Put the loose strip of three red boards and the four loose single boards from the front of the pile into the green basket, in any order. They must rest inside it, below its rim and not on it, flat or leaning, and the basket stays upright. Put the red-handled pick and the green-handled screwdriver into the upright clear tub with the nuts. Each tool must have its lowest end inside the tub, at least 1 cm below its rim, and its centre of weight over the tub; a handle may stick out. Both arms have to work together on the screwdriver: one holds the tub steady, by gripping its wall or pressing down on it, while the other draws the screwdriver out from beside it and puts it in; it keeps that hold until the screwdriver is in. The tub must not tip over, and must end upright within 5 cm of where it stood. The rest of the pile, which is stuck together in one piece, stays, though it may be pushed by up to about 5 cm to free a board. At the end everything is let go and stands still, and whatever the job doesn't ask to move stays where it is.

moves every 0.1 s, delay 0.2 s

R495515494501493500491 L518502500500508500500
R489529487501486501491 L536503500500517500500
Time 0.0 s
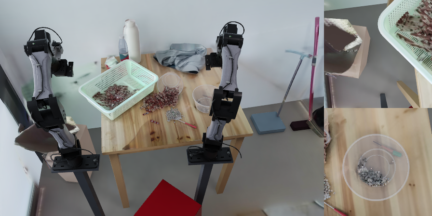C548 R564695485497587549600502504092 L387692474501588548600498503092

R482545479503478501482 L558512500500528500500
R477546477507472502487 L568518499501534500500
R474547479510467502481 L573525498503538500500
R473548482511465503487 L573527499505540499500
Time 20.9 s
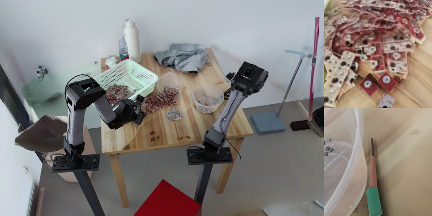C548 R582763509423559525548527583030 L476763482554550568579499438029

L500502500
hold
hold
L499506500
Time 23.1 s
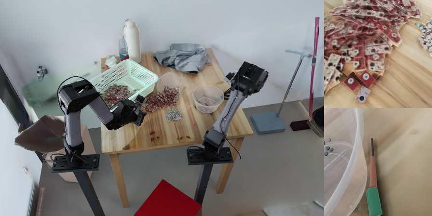C548 R582763509423559525548527583030 L477758476557549566576498436010

L494497497
L497495497
L499493498
L500495499
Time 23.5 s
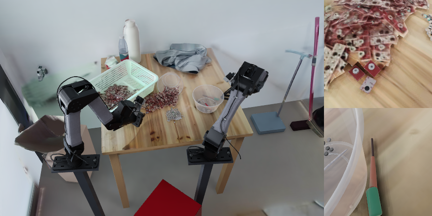C548 R582763509423559525548527583030 L475760476555551566578498437010

L500498500
hold
hold
hold
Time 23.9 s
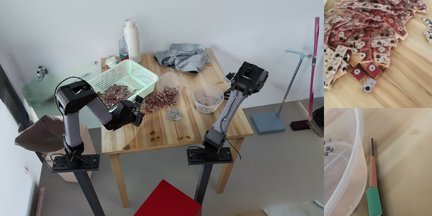C548 R582763509423559525548527583030 L475758475554550567578498438010

L500482500499501501491
L500464500498501502491
L501439503496502503491
L504425507495503504491
L500433520491504508491
L490451532487505513491
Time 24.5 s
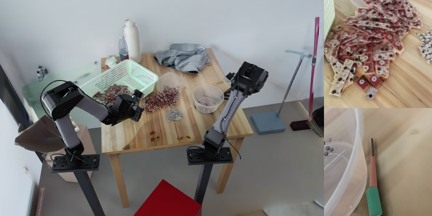C548 R582763509423559525548527583030 L475744476555549568579498438010

L482482549485506516491
L482502557484508516491
L486522562484510516491
L489527564484511513491
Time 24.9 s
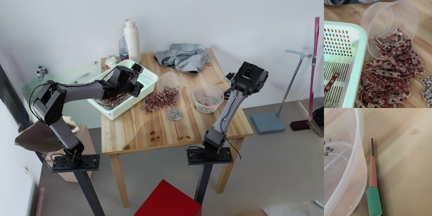C548 R582763509423559525548527583030 L473719491552553567580497440010

L492530563487512510491
L493534563488512508491
L496554548489512508491
L498571536488512507491
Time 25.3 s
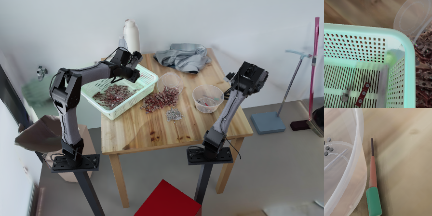C548 R582763509423559525548527583030 L468725515546566559579499439010

L499583521489511507491
L501584518491510505491
L501567515495508503491
L503550516499506500491
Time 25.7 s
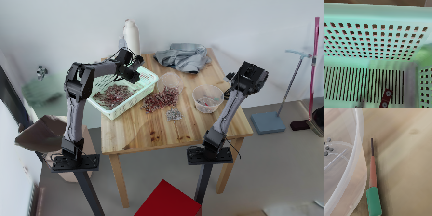C548 R582763509423559525548527583030 L467742525543576549576499435010

L504527515502505497491
L505514514503505496491
L503510511503504497514
L502511509501504497510
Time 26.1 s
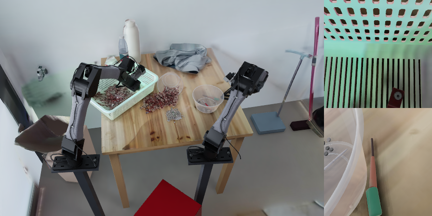C548 R582763509423559525548527583030 L466759526541581542574498433010

L501512507500504498508
L501513506500504498500
L500512506500503499500
L502506505
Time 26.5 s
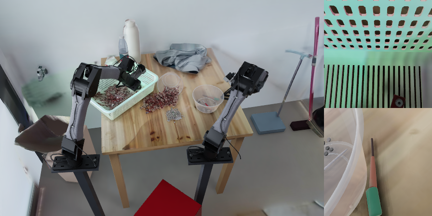C548 R582763509423559525548527583030 L467759527542579544573498432020

L503499504
L503494504
L502494503
L501497501
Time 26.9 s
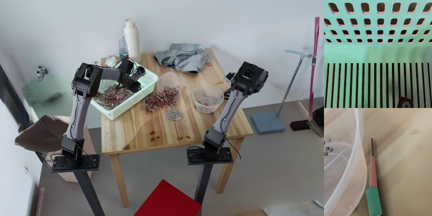C548 R582763509423559525548527583031 L466763528544580542571497430020

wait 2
L499482500501495500500
L499465500502490499500
L499439500504483499500
L498415499506476499500
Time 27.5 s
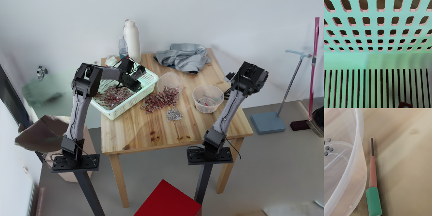C548 R582763509423559525548527583031 L467762529544579543572497430020

L504400485509471499500
L508400471510467498500
L511428448507465499512
L509456434505463500512
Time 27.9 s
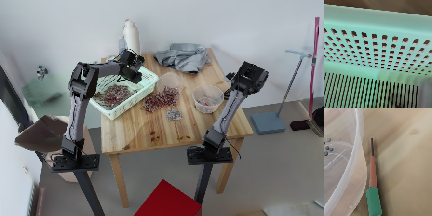C548 R582763509423559525548527583031 L467747531538576553581500442020

L505483424503463501507
L500499421502463502500
L496507424504462502500
L494509427507460501500
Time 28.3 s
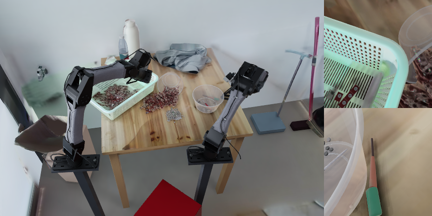C548 R582763509423559525548527583031 L481727510524570567594500466032

L489524437510459501500
L484540446511458502500
L478563464510459504500
L475575475510461505500
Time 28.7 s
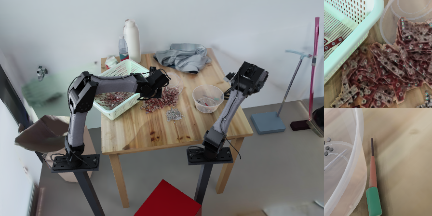C548 R582763509423559525548527583031 L489731487507567574600497493032

L476559485511468504500
L480539490513474503500
L484512493512483502500
L485497496510489504500
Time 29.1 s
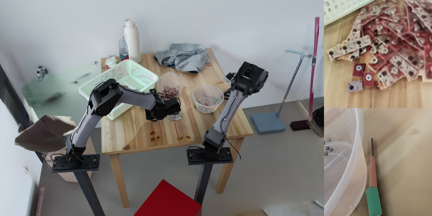C548 R582763509423559525548527583031 L487757479481566573597500526032

L484490497508494506500
L484490497507497508500
L483492496506498510500
L483493496505499510500
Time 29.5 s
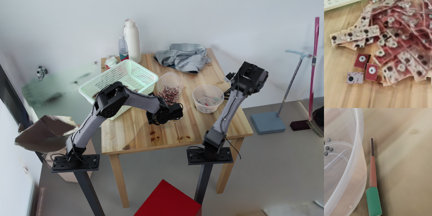C548 R582763509423559525548527583031 L487760479477564573593493536032

L484494496504499510500
L486496497503500509500
L488499498501500507500
L492501498500500505500
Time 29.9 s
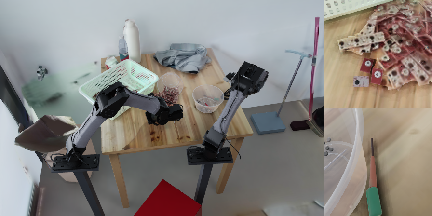C548 R582763509423559525548527583031 L485759478474560575593494537032

L494502498499500504500
L497503498
L498503499
L500504499
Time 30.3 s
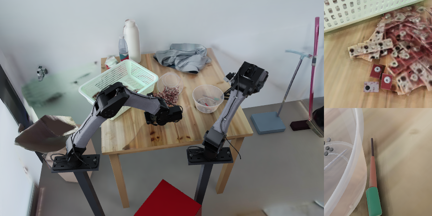C548 R582763509423559525548527583031 L483758478471558576593498537032

L500503499
L501502500
hold
hold
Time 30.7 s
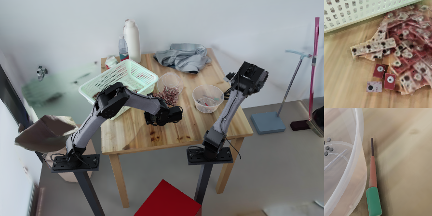C548 R582763509423559525548527583031 L483758478470558576593499537032

hold
L496506509
L491511518500502499500
L490516521
L494514524501502497500
L503504521502501494500
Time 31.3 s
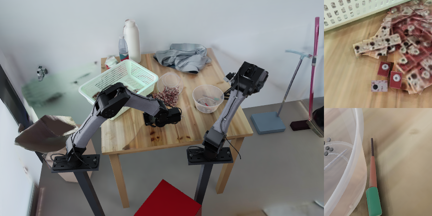C548 R582763509423559525548527583031 L481760478469558576593502536032

L508499514502501494500
L508497510502501495500
L506497508501501496500
L505497508501500496500
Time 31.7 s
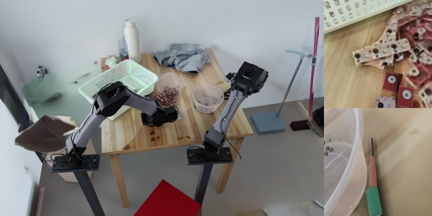C548 R582763509423559525548527583031 L479765482470558576593502536032

L504497507501500496500
L503497507501500497500
L502497505
L501497503
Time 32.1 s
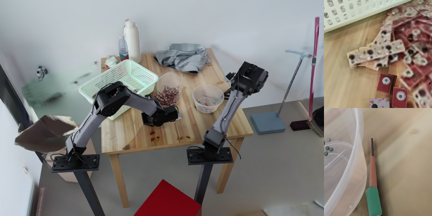C548 R582763509423559525548527583031 L479765483471558576594501535032

L501497501
L501497500
L500497500
L500498499
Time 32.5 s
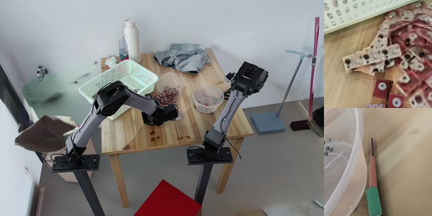C548 R582763509423559525548527583031 L480765484472558577594500535032

L500498499
L500498499
L500498500
L500498500
L500497500
L500497500
L500503499
L499508499
L498508503
L498506507
L498506507500500499494
L499506505499500499494
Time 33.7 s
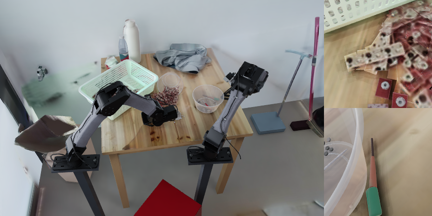C548 R582763509423559525548527583031 L479765484472557577594500535032

L500506501499500499490
L501506499498500499493
L501506499498500499491
L502506499498500499494
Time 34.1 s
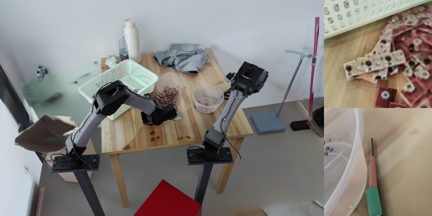C548 R582763509423559525548527583031 L478765485471556577594499535024

L502506499
L502506499
L503499497
L505491495
